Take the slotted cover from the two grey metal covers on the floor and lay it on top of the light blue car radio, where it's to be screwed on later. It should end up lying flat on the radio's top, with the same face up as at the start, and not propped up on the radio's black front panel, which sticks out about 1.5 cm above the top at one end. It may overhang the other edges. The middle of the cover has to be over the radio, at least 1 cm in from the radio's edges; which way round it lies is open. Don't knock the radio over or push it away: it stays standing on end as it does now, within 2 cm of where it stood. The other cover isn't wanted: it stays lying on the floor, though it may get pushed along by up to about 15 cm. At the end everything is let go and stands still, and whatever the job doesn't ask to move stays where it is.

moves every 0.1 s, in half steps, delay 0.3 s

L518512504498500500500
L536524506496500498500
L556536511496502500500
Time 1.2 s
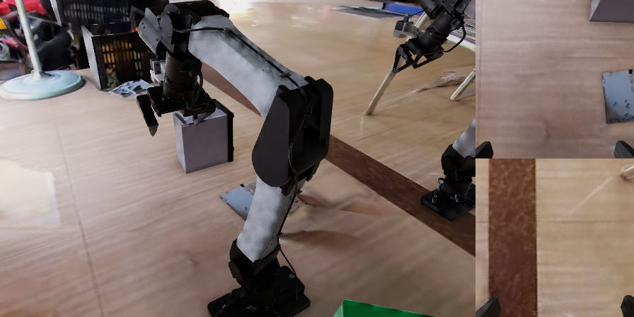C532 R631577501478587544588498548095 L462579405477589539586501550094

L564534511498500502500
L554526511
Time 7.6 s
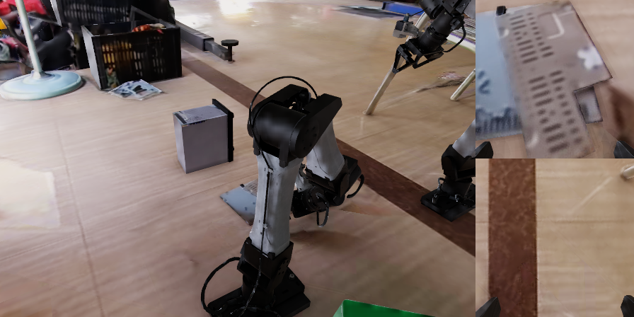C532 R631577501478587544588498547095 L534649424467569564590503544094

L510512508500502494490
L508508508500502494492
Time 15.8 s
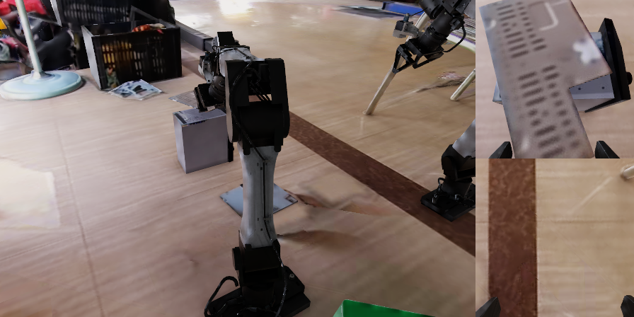C532 R631577501478587544588498547095 L476595470469572563589499545065

L494518514
L498514508504504502490
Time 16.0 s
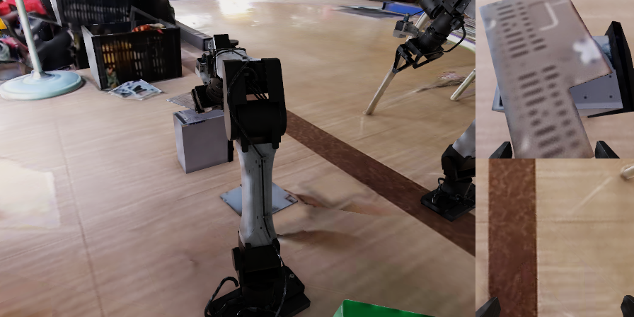C532 R631577501478587544588498547095 L474599472469573561589500545065

L498516506
L498528500
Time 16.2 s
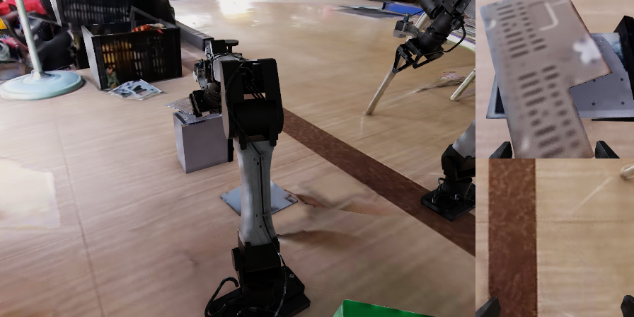C532 R631577501478587544588498547095 L473601474469573561589500545065

L500534494
L500536492
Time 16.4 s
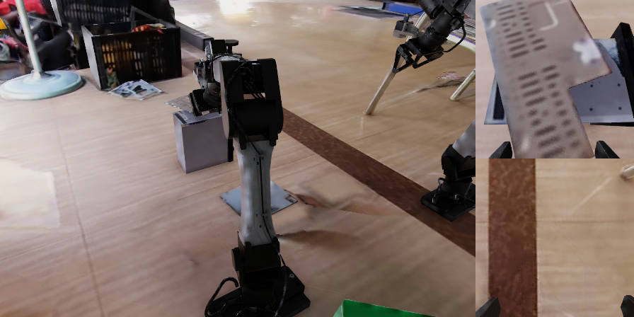C532 R631577501478587544588498547095 L473601475469571564589499545065

L500534492
L500532492
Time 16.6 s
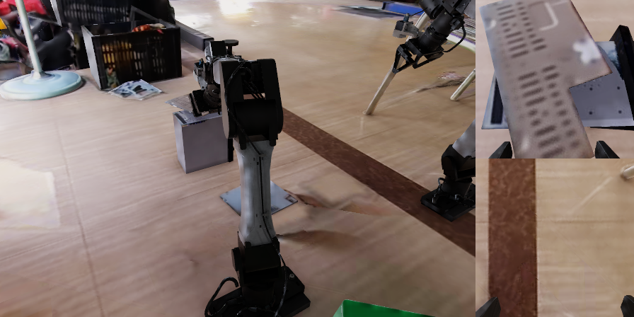C532 R631577501478587544588498547095 L472602475469570564590499545065

L500530492
L500530492
